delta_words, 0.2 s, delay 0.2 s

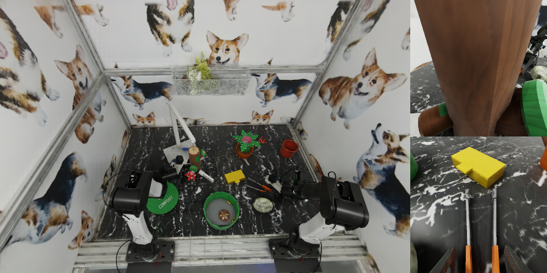R 304 873 400, -74 55 39, 46 -1 89, 54. L -58 759 464, 92 7 37, 38 0 -93, 50. Camera 893, -1 75 66, 100 1 0

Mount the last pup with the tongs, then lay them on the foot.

R right 2 down 7 away 2 tipnear 1 cw 1 tipright 1 open 1 L right 0 tipaway 0 close 11
